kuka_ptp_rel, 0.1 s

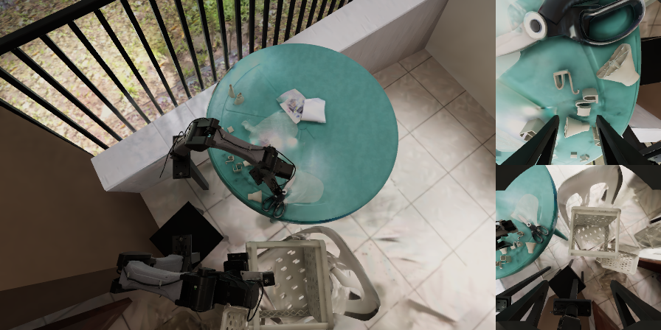R joints -13 77 99 -85 -6 -12, 274 -268 314, 44 3 -90, 3 -100 -2, 92. L joints -20 119 93 -65 0 39, 362 101 63, -3 2 -100, -86 -51 2, 55. Camera 279 -166 1180, 2 27 -96, 100 -7 0

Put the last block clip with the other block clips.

L: PTP_REL {A1 0.19, A2 -0.84, A3 -1.48, A4 0.59, A5 0.02, A6 0.64}
L: GRIP(55.0)
